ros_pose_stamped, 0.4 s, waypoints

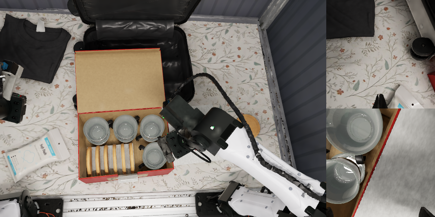R 171 -134 167, 14 8 -99, 46 -89 -1, 93. L 292 306 182, 54 -15 -83, -26 -97 1, 0. Camera 1 7 886, 35 -13 -93, -4 -99 12
right_pose: {position: {x: 0.1714, y: -0.1344, z: 0.1665}, orientation: {x: -0.969, y: -0.235, z: -0.078, w: 0.024}}
right_gripper: {position: 0.0927}
left_pose: {position: {x: 0.2917, y: 0.3056, z: 0.1822}, orientation: {x: 0.948, y: -0.125, z: 0.290, w: 0.041}}
left_gripper: {position: 0.0000}

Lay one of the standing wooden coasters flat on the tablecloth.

right_pose: {position: {x: 0.1388, y: -0.0005, z: 0.1477}, orientation: {x: -0.983, y: -0.042, z: -0.180, w: 0.006}}
right_gripper: {position: 0.0932}
left_pose: {position: {x: 0.2917, y: 0.3056, z: 0.1821}, orientation: {x: 0.948, y: -0.125, z: 0.291, w: 0.041}}
